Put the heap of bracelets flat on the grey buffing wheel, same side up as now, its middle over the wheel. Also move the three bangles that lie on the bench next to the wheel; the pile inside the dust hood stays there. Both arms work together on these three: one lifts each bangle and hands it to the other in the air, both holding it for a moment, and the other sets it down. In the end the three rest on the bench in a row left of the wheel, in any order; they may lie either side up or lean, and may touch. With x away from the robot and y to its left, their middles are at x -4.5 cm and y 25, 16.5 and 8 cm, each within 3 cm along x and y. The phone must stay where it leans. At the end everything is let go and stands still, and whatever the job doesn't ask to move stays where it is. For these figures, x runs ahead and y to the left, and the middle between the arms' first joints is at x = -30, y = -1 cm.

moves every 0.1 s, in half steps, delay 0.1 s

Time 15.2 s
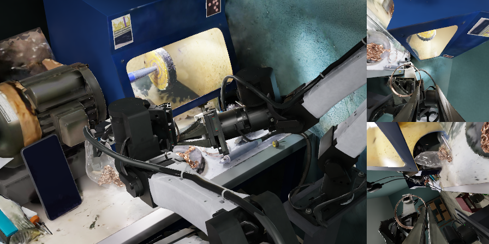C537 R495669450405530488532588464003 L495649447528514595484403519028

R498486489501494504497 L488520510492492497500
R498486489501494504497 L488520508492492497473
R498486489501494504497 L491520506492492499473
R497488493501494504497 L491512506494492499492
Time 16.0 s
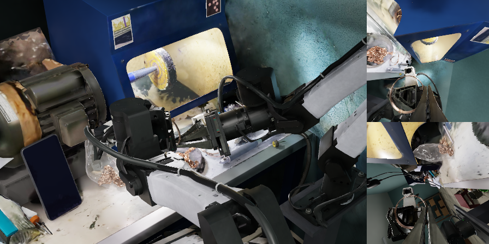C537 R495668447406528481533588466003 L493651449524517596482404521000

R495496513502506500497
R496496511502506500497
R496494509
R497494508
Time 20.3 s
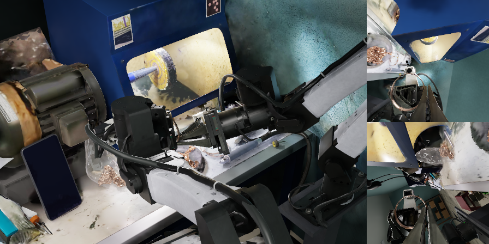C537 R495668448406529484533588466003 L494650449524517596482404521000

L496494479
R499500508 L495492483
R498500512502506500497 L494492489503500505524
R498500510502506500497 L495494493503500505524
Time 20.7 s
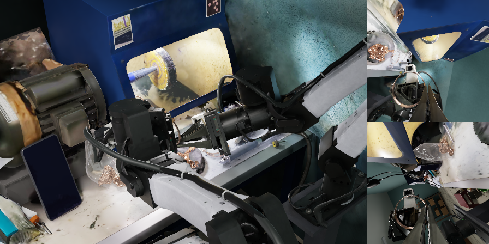C537 R495668446406529481534588466003 L494650447525517595481404522004

R498496512502508502497 L497496495503500505516
R497490514501508504497 L497502495
R498490512501508504497 L497502495
R498492510501506504497 L497504493
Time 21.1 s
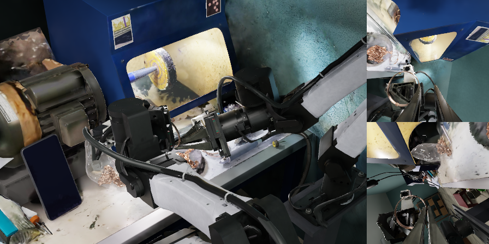C537 R495669446407530481535588467003 L493649447524516596482404520023

R498492510501506504497 L499504494
R499494506 L499506496
R499496504 L499508496
L499510496
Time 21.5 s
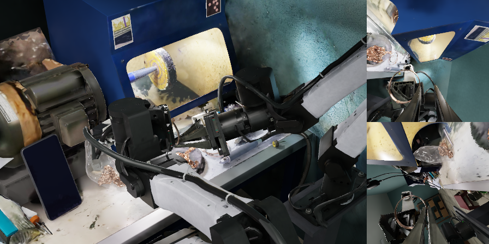C537 R495669448406529483533588467003 L493648447524515596483403519023

L499510496
L497510495
L497510495
L497510495
L496510491
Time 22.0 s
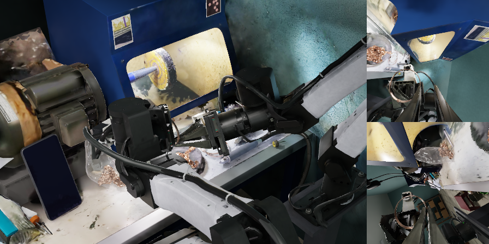C537 R495669448406529484533588467003 L493648447524515596483403519023

L492510488
L491508480
R503500496 L490508476
R506532487496492487497 L491478482507502507500
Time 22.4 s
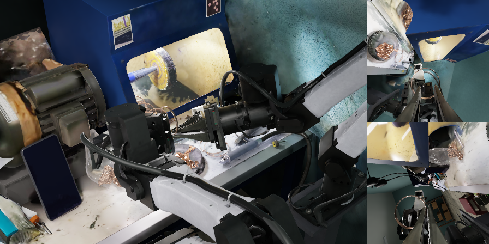C537 R493662449403521488524591467003 L493654444526521594478406527024

R508554487496492479497 L496460487514502513500
R506546489497492483497 L497458493516502515500
R506530491498494489498 L492456499516498515500
R505520493499494494497 L490462500514496513500
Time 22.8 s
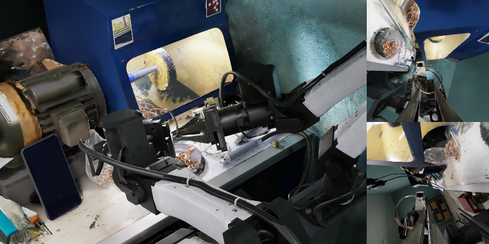C537 R494665449404526486529589465003 L494654442528521594478406528024

R505514495 L488462500512496512500
R505512497 L487464502512496512500
R502510498 L487464502512496512500
R502508500 L487466502510496510500
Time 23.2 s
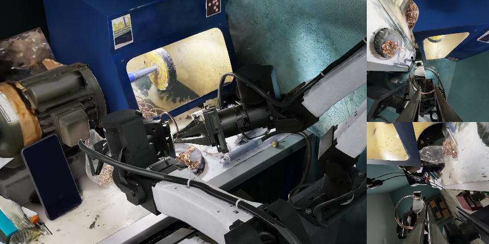C537 R494667448405527484531589466003 L494654442528520594479406527024

R502508500 L489470502509498508500
R502506500 L493472503507498507500
R502504500 L497476504507500505500
L500486502
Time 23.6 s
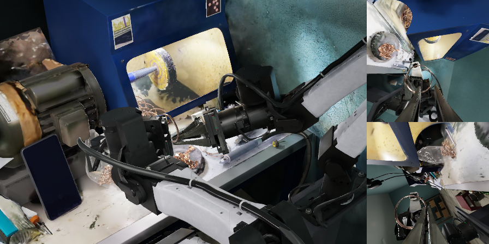C537 R494667448405528484532589466003 L492651442526518595482404523024

L500496500
hold
hold
L502500511
L505502519
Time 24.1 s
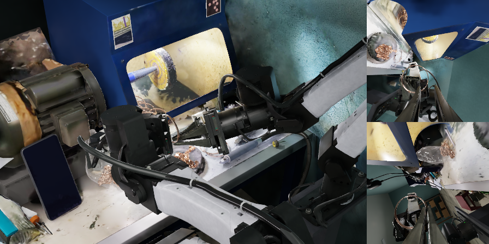C537 R494668448405528484532588466003 L492650442526517595483404521024

L506508532
L505516540493494495500
L500520535491492492500
R499498494 L500518524491494492500
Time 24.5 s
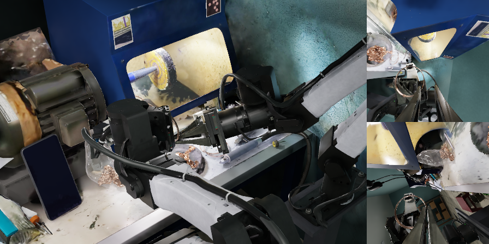C537 R495668450405529487531588465003 L493649447526515595486403519024

R499494486500494502497 L501516514493496493500
R499494484500492502497 L504510509495500495500
R499494486500494502498 L505508505
R500496490 L506506503
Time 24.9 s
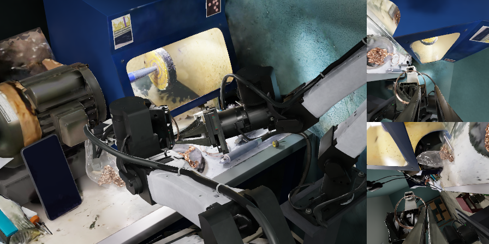C537 R495668450405529486532588465003 L493651449524517596484404521024

R498496498 L506504503
R498496498 L506504503
L506504503
L504502501
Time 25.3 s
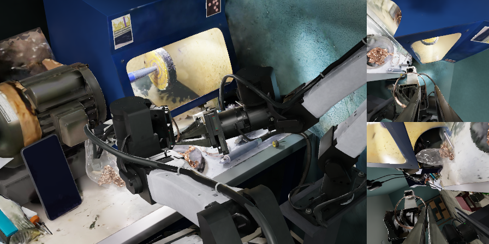C537 R495668449405528485532588465003 L493651449524518595484404522024

hold
hold
hold
hold
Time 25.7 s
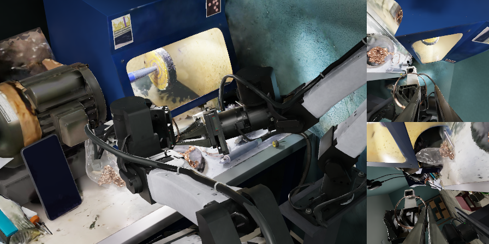C537 R495668448405528485532588466003 L493651449524518595483404523024

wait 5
L500500502
L499500504
L497502506
L495502505
L495500503
L494500501
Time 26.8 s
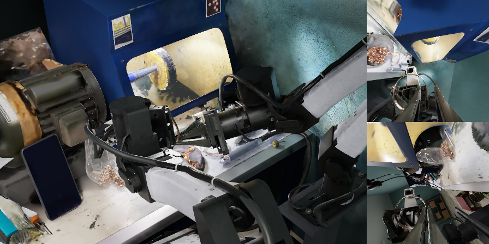C537 R495668448405528485532588466003 L493652450526518595483404523024

L494498501500496500477
L494498501500496500477
R502508502 L494498501502498500491
R501510506 L496500499499498496494
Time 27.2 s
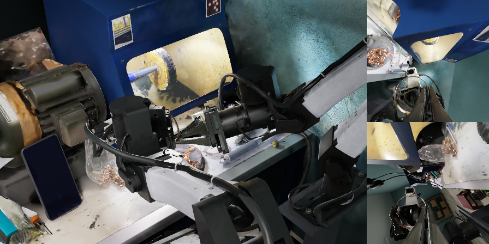C537 R494666448405526483531588464004 L493651450525518595485404522007

R501510506 L496500499499498496495
R501510506 L498500500499498496495
R501508506
R501508506
R501508506
R501508506
R501508506
R501508506
R501508506
R501508506
R501508506
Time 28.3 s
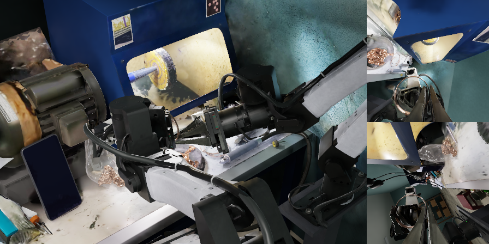C537 R494666448405526483531588464004 L493651450525518595484404522007

R501508506
R501508506504502499514
R501508506504502499513
R501508506501502496509
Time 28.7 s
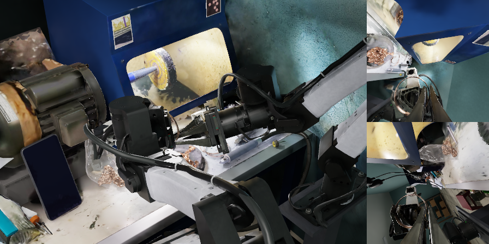C537 R494667448405527483531589467011 L493651450525518595479405523006

L498500500504502511495
R500498500494502501500 L498500502504500513495
R500496498494500501500 L498500502504502513495
R508496501 L495500495504500513495
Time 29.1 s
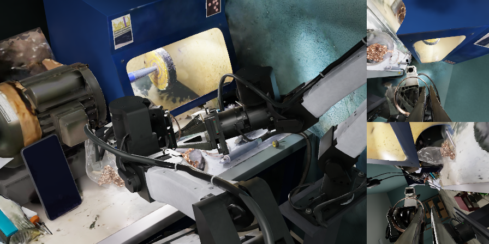C537 R494668448405528484532589469016 L493651450525518595477406524006

R516494503 L494498491502500511495
R528494505504496499500 L488506479497504516495
R537492507513492498500 L479514472492506523495
R539496509531480498500 L470520466488512541495
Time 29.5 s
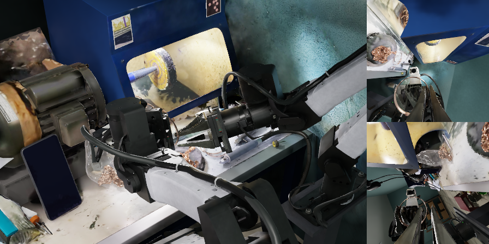C537 R497668450406531486534588467016 L492653448525522594481406527006

R537496509547470497500 L464526463487518557495
R529492507562462497500 L458530462487526571495
R519474508571454503500 L454538465483530580495
R514468511576450506500 L449544466482534586495
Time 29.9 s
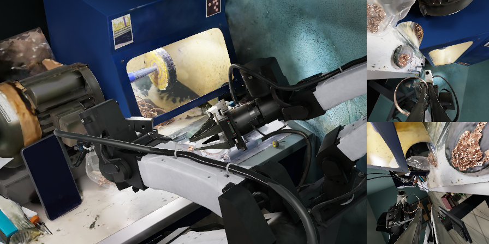C537 R505673454413546484548587486016 L485658441523539589500409541006

R514472513580450507500 L445546465481534590495
R514478515580448505500 L438552462477532591495
R515484519581450503500 L434556459471530590495
R514486523581450503500 L431560457468528588495
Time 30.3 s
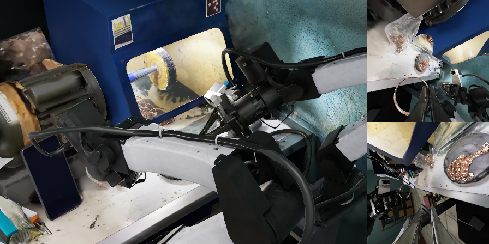C537 R509673457420557483553581525016 L477665435517557580539421547006

R513488527581452501500 L431564453464526585495
R514492533582456499500 L432566449462524583495
R515496537582458497500 L433568445461522580495
R516500546580458495500 L438578442458520574495
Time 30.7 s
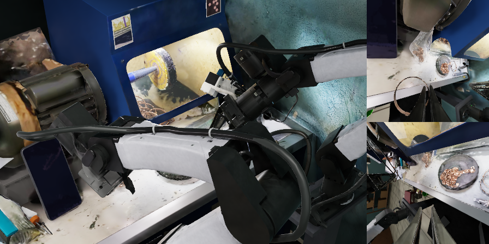C537 R513673460427567486546563563016 L466672430499571571572452549006

R517500552581460493500 L446586439457516565495
R517502560581460493500 L459590446462512552495
R521504563579460490500 L470590454466510540495
R522506565577460488500 L485590463474506522495
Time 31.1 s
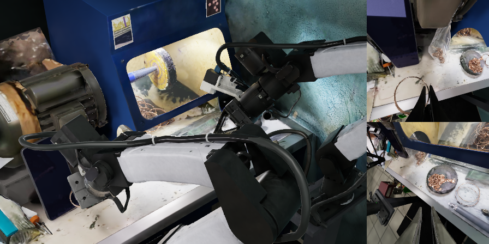C537 R516674467432574499533532589016 L457680425479576562587486547006

R523506563577460488500 L495590471478502508495
R523508563578460486500 L505580474484500501495
R525512562576460486500 L511566476486498497495
R530520558574462483500 L512548478489498496495
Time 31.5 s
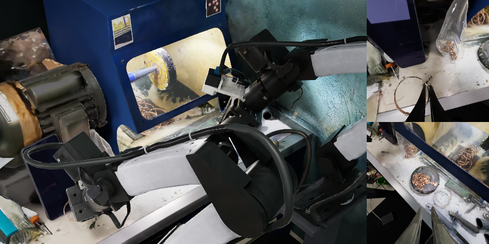C537 R519675476436575515517495598016 L454689424473577558589497545006

R533526555571462481500 L512540478489498496495
R525530549560468483500 L512534480491498496495
R518534544550472485500 L512534480491498496495
R506544536533480488500 L512532480491498496495
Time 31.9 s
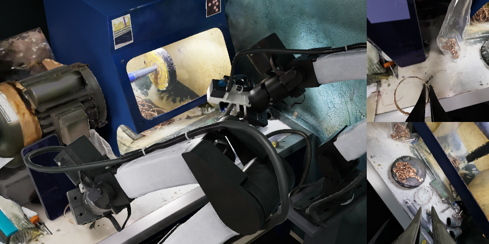C537 R521677485437571530499460592016 L454690424473577558589497545006

R497554530518486489500 L512532480491498496495
R494558521508492491500 L509526483492498497495
R493554517501496494500 L504514491494498497495
R496542511 L501506494
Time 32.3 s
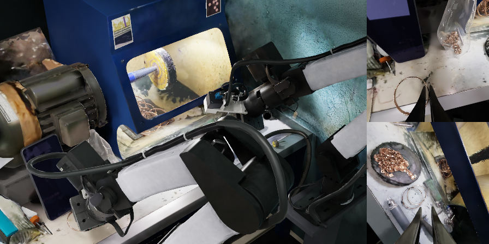C537 R519683490437569535492449586016 L455693422474580555589497545006

R499534508
R504522501
R505516497
R505510495
